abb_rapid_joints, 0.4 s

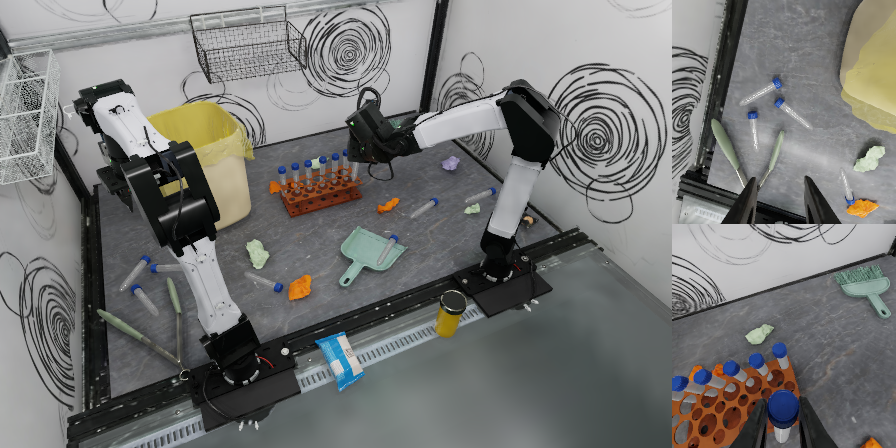R joints 38 90 58 -10 38 41, 388 -132 171, 84 -12 -53, -25 -95 -18, 20. L joints 15 99 102 -83 -5 -4, 329 406 221, 15 13 -98, 32 -94 -8, 31. Camera -439 297 792, 66 -29 -69, -40 -92 0
T_ROB_R: MoveAbsJ [38.1,89.7,58.0,-10.4,37.9,41.1], vmax, fine, tool0;
T_ROB_R: g_MoveTo 19.7;
T_ROB_L: MoveAbsJ [14.9,98.9,102.1,-83.1,-5.4,-3.6], vmax, fine, tool0;
T_ROB_L: g_MoveTo 30.6;

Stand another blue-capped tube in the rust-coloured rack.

T_ROB_R: MoveAbsJ [36.7,89.2,51.0,17.7,41.9,24.1], vmax, fine, tool0;
T_ROB_R: g_MoveTo 6.6;
T_ROB_L: MoveAbsJ [17.9,110.1,101.0,-87.3,-11.2,-4.4], vmax, fine, tool0;
T_ROB_L: g_MoveTo 30.3;
